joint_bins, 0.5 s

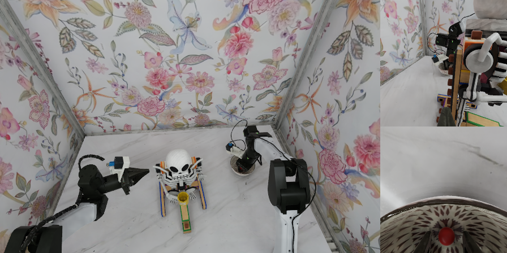R joints -1 127 100 -56 -7 -45, 453 -292 30, 12 12 -99, 70 -72 0, 34. L joints -3 90 39 50 69 -1, 342 127 224, 30 -95 -1, -95 -30 2, 0. Camera -60 -28 866, 70 -3 -72, -6 -100 -2

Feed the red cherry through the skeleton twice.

126 117 143 102 128 126 24 128 128 128 128 128 128 0
